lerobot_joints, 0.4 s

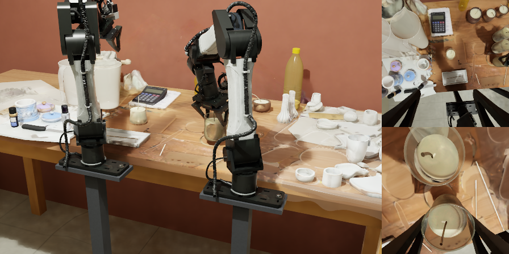R joints 37 102 73 -55 15 61, 297 -47 82, 23 -14 -96, -41 -91 3, 72. L joints 31 74 92 -84 17 32, 244 309 300, 48 -5 -87, -8 -100 1, 94. Camera -957 -442 602, 86 33 -38, 36 -93 0
{"right_j1.pos": 37.4, "right_j2.pos": 101.6, "right_j3.pos": 72.9, "right_j4.pos": -55.2, "right_j5.pos": 14.9, "right_j6.pos": 60.9, "right_grip.pos": 76, "left_j1.pos": 30.6, "left_j2.pos": 73.6, "left_j3.pos": 92.4, "left_j4.pos": -84.5, "left_j5.pos": 16.6, "left_j6.pos": 31.6, "left_grip.pos": 100}

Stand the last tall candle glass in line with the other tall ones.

{"right_j1.pos": 37.0, "right_j2.pos": 101.2, "right_j3.pos": 74.6, "right_j4.pos": -55.4, "right_j5.pos": 15.5, "right_j6.pos": 60.2, "right_grip.pos": 60, "left_j1.pos": 30.6, "left_j2.pos": 73.6, "left_j3.pos": 92.4, "left_j4.pos": -84.5, "left_j5.pos": 16.6, "left_j6.pos": 31.6, "left_grip.pos": 100}
